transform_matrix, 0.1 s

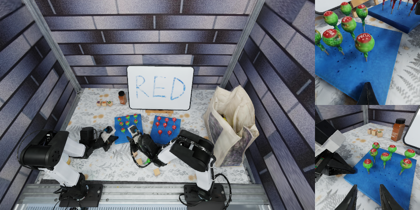R 270 80 99, 67 68 -31, 70 -71 -7, 36. L 292 181 30, 54 -68 -50, -80 -60 -4, 0. Camera -142 -76 873, 64 0 -77, 0 -100 0
right matrix: 0.266 0.698 0.665 0.270 0.171 -0.713 0.680 0.080 0.949 -0.067 -0.309 0.099; gripper: 0.036
left matrix: 0.269 -0.797 0.541 0.292 -0.420 -0.602 -0.679 0.181 0.867 -0.045 -0.497 0.030; gripper: 0.000

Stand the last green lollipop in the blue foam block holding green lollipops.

right matrix: 0.480 0.537 0.694 0.253 0.119 -0.823 0.555 0.059 0.869 -0.184 -0.459 0.095; gripper: 0.035
left matrix: 0.327 -0.792 0.515 0.283 -0.426 -0.610 -0.668 0.182 0.844 -0.001 -0.537 0.019
